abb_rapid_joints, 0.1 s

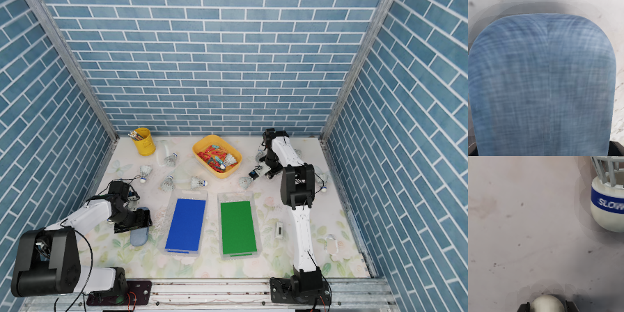R joints 8 145 130 -77 1 -116, 477 -246 24, -3 -1 -100, 84 54 -3, 26. L joints 4 81 40 -43 9 -5, 227 297 24, 12 -14 -98, 14 -98 16, 82. Camera -121 -67 881, 64 -1 -77, 0 -100 1
T_ROB_R: MoveAbsJ [7.9,144.6,130.4,-77.5,0.7,-115.7], vmax, fine, tool0;
T_ROB_R: g_MoveTo 25.7;
T_ROB_L: MoveAbsJ [4.2,80.8,39.8,-42.9,9.0,-4.8], vmax, fine, tool0;
T_ROB_L: g_MoveTo 81.9;

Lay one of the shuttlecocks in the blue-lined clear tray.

T_ROB_R: MoveAbsJ [8.0,145.4,130.9,-77.6,1.4,-115.5], vmax, fine, tool0;
T_ROB_R: g_MoveTo 20.1;
T_ROB_L: MoveAbsJ [4.2,78.9,42.2,-46.8,8.8,-4.9], vmax, fine, tool0;
T_ROB_L: g_MoveTo 81.6;
